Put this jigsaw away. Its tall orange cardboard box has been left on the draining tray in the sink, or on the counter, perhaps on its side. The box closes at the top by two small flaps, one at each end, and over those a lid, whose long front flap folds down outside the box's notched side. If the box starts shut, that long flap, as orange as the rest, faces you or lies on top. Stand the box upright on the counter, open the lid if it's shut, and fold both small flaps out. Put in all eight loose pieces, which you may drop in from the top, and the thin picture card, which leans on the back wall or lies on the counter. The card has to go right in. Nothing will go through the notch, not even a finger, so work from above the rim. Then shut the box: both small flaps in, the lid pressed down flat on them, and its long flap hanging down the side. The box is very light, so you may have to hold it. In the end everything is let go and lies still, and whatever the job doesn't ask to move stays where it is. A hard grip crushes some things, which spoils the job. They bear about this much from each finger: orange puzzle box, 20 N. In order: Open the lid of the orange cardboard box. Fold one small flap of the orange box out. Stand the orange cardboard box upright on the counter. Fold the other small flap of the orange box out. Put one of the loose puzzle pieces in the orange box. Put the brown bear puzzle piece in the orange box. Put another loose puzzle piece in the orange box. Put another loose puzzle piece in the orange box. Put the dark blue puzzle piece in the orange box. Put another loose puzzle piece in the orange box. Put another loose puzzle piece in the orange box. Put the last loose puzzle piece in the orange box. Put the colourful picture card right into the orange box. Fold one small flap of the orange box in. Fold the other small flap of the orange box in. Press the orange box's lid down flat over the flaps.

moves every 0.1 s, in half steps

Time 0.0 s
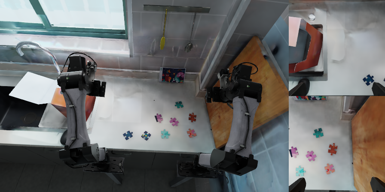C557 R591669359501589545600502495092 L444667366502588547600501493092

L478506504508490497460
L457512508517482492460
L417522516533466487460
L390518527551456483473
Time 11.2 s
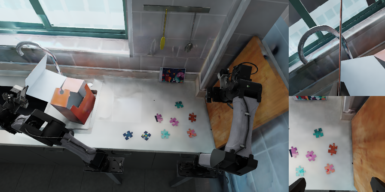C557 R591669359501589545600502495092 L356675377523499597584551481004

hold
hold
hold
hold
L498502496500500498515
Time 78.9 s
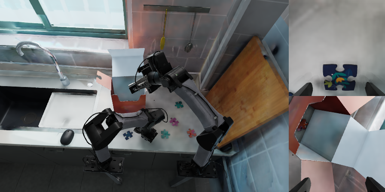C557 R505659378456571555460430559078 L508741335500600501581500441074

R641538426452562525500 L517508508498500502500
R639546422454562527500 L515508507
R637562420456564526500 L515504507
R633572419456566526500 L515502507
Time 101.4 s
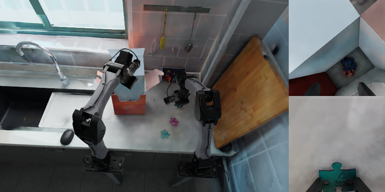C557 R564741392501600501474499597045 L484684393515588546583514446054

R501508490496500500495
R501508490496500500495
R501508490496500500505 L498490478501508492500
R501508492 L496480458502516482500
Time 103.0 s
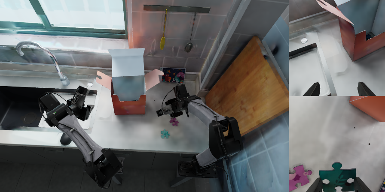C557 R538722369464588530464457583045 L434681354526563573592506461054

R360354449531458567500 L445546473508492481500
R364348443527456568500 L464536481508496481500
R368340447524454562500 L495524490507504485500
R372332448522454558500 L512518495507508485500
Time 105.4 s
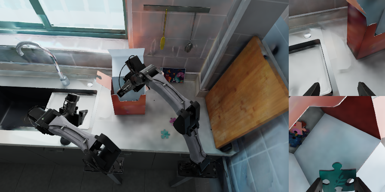C557 R484687393462582542435444551045 L428686351529558576594499465054

R500472500507500505500
R500474500507500505500
R498476500505500506500
R498476500505500506500
R498478500505500506500
R498480500505500506500
R498484502
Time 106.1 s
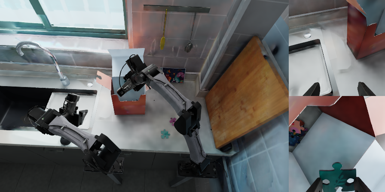C557 R484684393461581544436441550045 L428686351529558576594499465054

R498496502
R498508502
R498512502
R500512500
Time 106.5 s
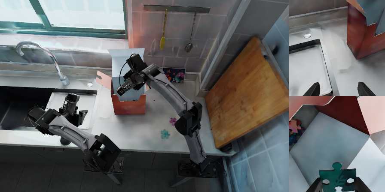C557 R484683393459579545437440549045 L428686351529558576594499465054

R500512500
R500512500
R500508500
R500508500
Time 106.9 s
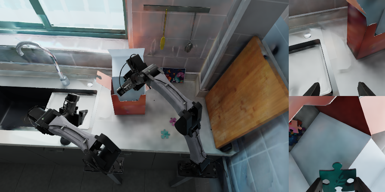C557 R484683393460580545437440549045 L428686351529558576594499465053

R500506500
R500506502
R500504502
R500504502500500498533
R500504502500500498533
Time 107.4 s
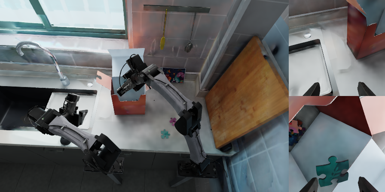C557 R484683393460580545437440549067 L428686351529558576594499465054

R500504502500500498519
R500504500
R498504500
R498504500
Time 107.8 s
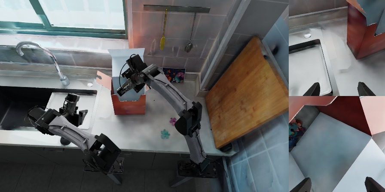C557 R484683393460580545437440549077 L428686351529558576594499465054

R499492494510502499500
R499478488522504498500
R511458467536512498500
R522418454553520505500
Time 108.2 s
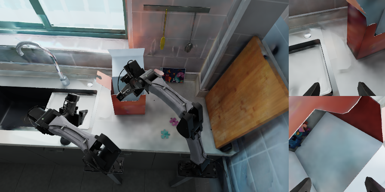C557 R484688388466580549433442547077 L428686351529558576594499465054

R547392443560532518500
R565384443561544530500
R593412445552558541500
R611440447545568550500
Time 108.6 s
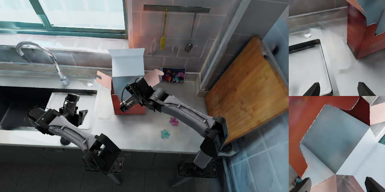C557 R495679374470563571443428539077 L428686350529558576594499465053

R628476449536574557500
R638494452529578566500
R641514460521578572500
R641528466518578577500
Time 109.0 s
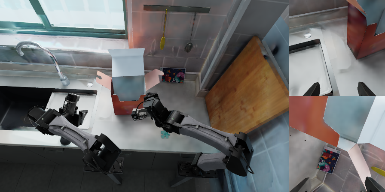C557 R516685363484550585473415545077 L428686350529558576594499465053

R636550477508578578500
R631568483502578578500
R622582496487578574500
R617594505477578569500
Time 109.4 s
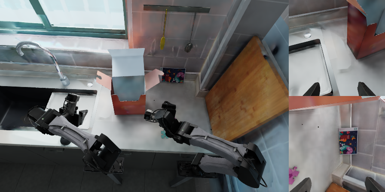C557 R535697359499551586515415550077 L428686350529558576594499465053

R599596506464574562500
R584610498449564555500
R563612490437554550500
R549610483428548547500
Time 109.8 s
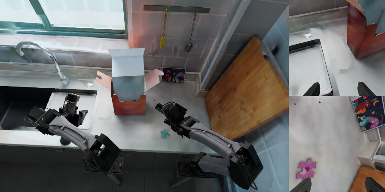C557 R549712362512570570551435556077 L428686350529558576594499465053

R528586479426542547500
R516568478426540549500
R507554473428536549500
R503546468430534547500
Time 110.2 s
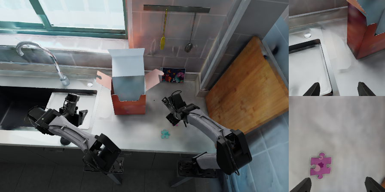C557 R553721363508589545571463560077 L428686350529558576594499465053

R496534464442526540500
R494524464453520535500
R494514464468514523500
R497508468477510516500
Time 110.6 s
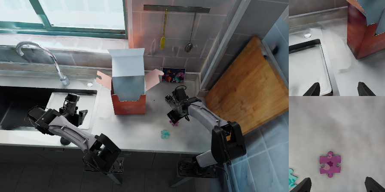C557 R553725362497597526581487557077 L428686350529558576594499465053

R497504474483508510500
R500502480487508507500
R504500483488508505500
R505502485488508505500
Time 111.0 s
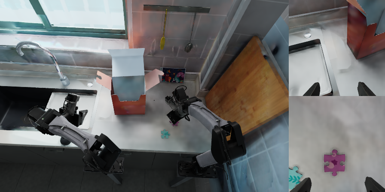C557 R553726361494597523582491557077 L428686350529558576594499465053

R505502487490506503500
R503502490494504501500
R501502492
hold
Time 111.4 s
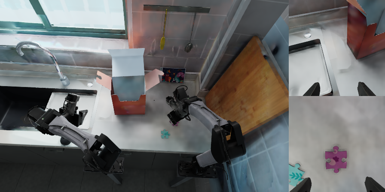C557 R553726359494598520583494555077 L428686350529558576594499465053

hold
hold
hold
R500520502494500497500
R500540504485500495500
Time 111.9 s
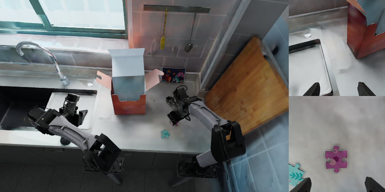C557 R553727359495598518583495555077 L428686350529558576594499465053

R499558506479500492500
R499562508477500492500
R499548508483500494500
R499536508487500495500
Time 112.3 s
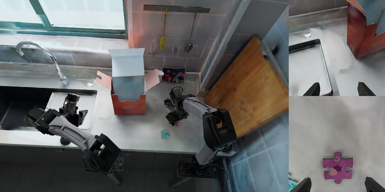C557 R553736359499600505583498555077 L428686350529558576594499465053

R499522506494500497500
R499516506496500498500
R498514504
R498514504496500498500
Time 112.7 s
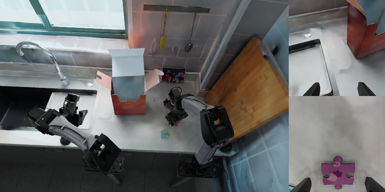C557 R553739359500600502583499555077 L428686350529558576594499465053

R499516506
R499516506496500498500
R500512504
R498508504
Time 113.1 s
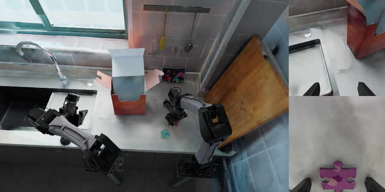C557 R553741359501600499583500555077 L428686350529558576594499465053

R498504504
R498504504
R498504504
R498504504
R500504504
R500502504
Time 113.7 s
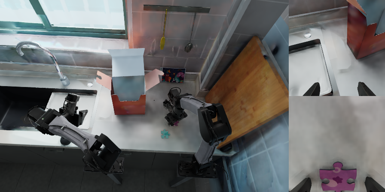C557 R553741359501600499583500555077 L428686350529558576594499465053

R500502504
R500502504
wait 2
R500504502
R500506502
R500506502
R500506500
R500506500
R500506500
R500506500
R502506500
R502506498
R500506498
R500506498500498500462
R502506500500498500462
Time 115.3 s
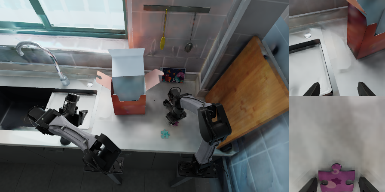C557 R553741360501600500583499555052 L428686350529558576594499465053

R500506496498498500480
R501506492498498500495
R501506492496500500495
R501506492496500498495
R501506492496500498505
R501506492
R501506494
R501506494
R497494492508504497500
R495480492520510494500
R482448484540522498500
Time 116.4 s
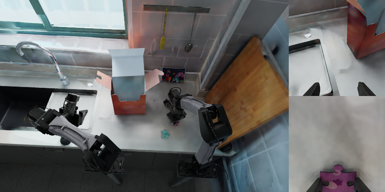C557 R553741360501600504585497553044 L428686350529558576594499465053

R468416481559528502500
R444380481568528515500
R433358493575528527500
R423354496566520538500
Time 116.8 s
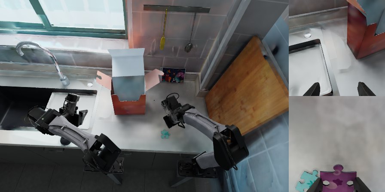C557 R544728354496596528588491546044 L428686350529558576594499465053

R419362490554510541500
R415364496540498538500
R410362501534490537500
R399348518531484533500
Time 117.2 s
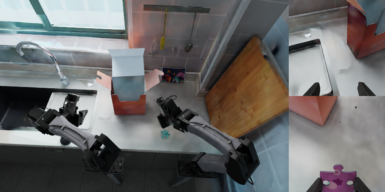C557 R529709352476585547588498548044 L428686350529558576594499465053

R395342520529478531500
R392350529524472524500
R393370533519470514500
R392392545517466504500
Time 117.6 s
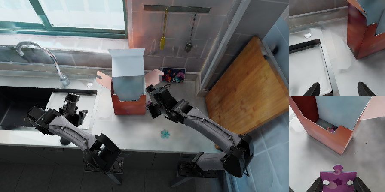C557 R511688360461575553582503558044 L428686350529558576594499465053

R391402555518464500500
R394420571518466494500
R397436580517466488500
R410464589514468483500
